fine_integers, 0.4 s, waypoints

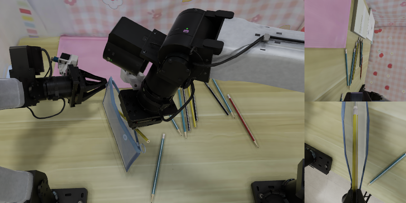R 139 81 170, -9 35 -93, 31 -88 -36, 6. L 297 179 100, 34 -86 -38, 15 -34 93, 16. Camera -52 59 596, 50 -3 -87, -4 -100 1
13891,8093,16974,-27368,-4528,419,649,29656,17888,9963,19268,3856,2398,1619

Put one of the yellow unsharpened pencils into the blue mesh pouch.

15854,9907,14260,-27060,-4543,-4,0,29703,17906,9971,19275,3858,2380,0
